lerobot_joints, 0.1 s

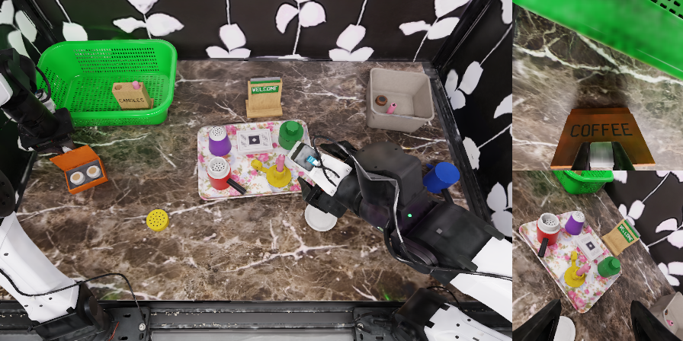R joints 39 55 42 -21 7 -29, 262 -114 220, 71 44 -55, 69 -56 45, 65. L joints 16 115 94 -65 -1 -7, 379 435 87, 4 2 -100, 45 -89 0, 19. Camera -3 -2 719, 45 -1 -89, 0 -100 1
{"right_j1.pos": 39.5, "right_j2.pos": 54.9, "right_j3.pos": 42.2, "right_j4.pos": -20.9, "right_j5.pos": 6.7, "right_j6.pos": -28.9, "right_grip.pos": 70, "left_j1.pos": 16.0, "left_j2.pos": 115.3, "left_j3.pos": 94.0, "left_j4.pos": -64.7, "left_j5.pos": -0.7, "left_j6.pos": -7.1, "left_grip.pos": 21}

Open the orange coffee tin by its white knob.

{"right_j1.pos": 39.5, "right_j2.pos": 54.9, "right_j3.pos": 42.2, "right_j4.pos": -20.9, "right_j5.pos": 6.7, "right_j6.pos": -28.9, "right_grip.pos": 71, "left_j1.pos": 16.6, "left_j2.pos": 117.5, "left_j3.pos": 96.9, "left_j4.pos": -64.8, "left_j5.pos": -1.0, "left_j6.pos": -7.0, "left_grip.pos": 8}
